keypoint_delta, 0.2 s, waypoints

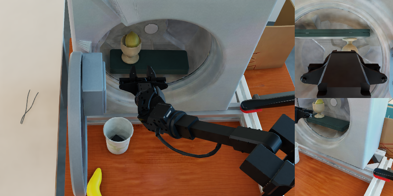R 41 642 532, -9 31 95, -100 0 -9, 27. Camera 842, 7 81 58, 100 -9 0

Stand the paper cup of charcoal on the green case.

R501515480499519492508519494
